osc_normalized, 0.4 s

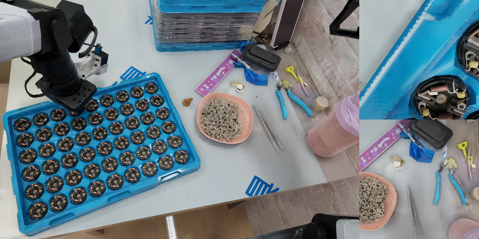R 280 -356 326, 50 0 -87, -1 -100 -1, 95. L 381 108 30, 0 0 -100, -67 -74 0, 13. Camera 56 -9 553, 44 -19 -88, -20 -97 11

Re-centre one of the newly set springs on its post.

[0.000, 0.000, 0.000, 0.000, 0.000, 0.000, -1.00, -0.047, 0.050, 0.205, -0.032, -0.068, 0.165, 0.70]
